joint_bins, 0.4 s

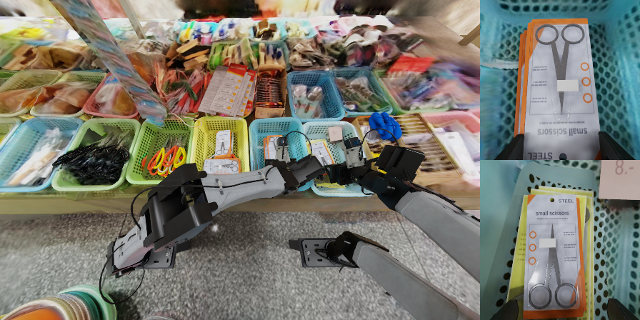R joints -22 65 25 -12 -16 -28, 280 -373 84, 66 3 -75, 16 -98 10, 75. L joints -67 139 108 -31 -39 -58, 311 -161 59, 72 -9 -69, -3 -99 10, 64. Camera 54 -11 575, 46 0 -89, -1 -100 -1

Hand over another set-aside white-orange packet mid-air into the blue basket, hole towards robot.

128 128 128 128 128 128 207 128 128 130 126 129 127 158
